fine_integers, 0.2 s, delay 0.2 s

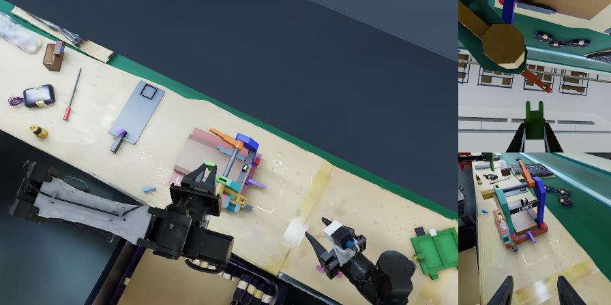R 210 -170 205, 38 83 -41, 91 -41 0, 47. L 211 98 258, 90 13 -42, -21 97 -14, 21. Camera 64 -26 1053, 24 12 -96, 45 -89 0
20974,-16980,20519,-18785,-12119,-12180,4677,21070,9785,25773,-2998,19791,-105,2120

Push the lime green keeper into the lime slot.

20965,-16986,20504,-18808,-12095,-12153,4770,20569,7204,25580,-577,18399,414,0
